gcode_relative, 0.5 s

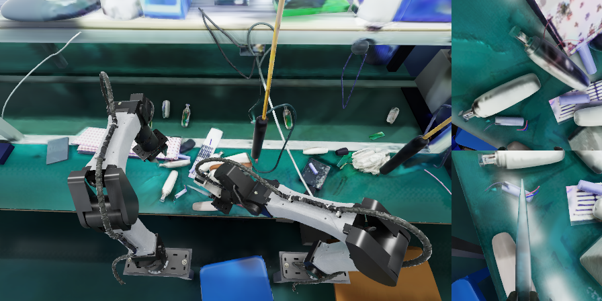R 192 79 106, 25 60 -76, 92 -38 0, 9. L 311 264 139, 3 -10 -99, 75 -66 9, 32. Camera -80 12 836, 52 3 -85, 3 -100 -2

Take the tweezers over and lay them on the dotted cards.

T1 G91 G1 X0.0 Y0.0 Z0.0 A0.0 B0.0 C0.0 S0.0
T2 G91 G1 X-39.0 Y-27.9 Z-3.3 A-4.5 B6.1 C9.0 S31.6
